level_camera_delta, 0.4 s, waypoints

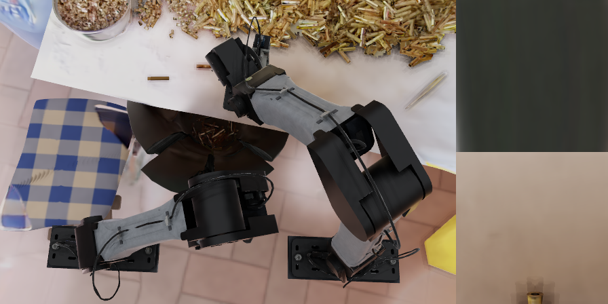R 52 841 322, 8 92 38, 98 -1 -18, 7. L -53 1013 171, -6 71 70, 2 70 -71, 57. Camera 854, 0 97 23, 100 0 0

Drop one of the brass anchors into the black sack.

R488456482500482501493 L484497462499498499461
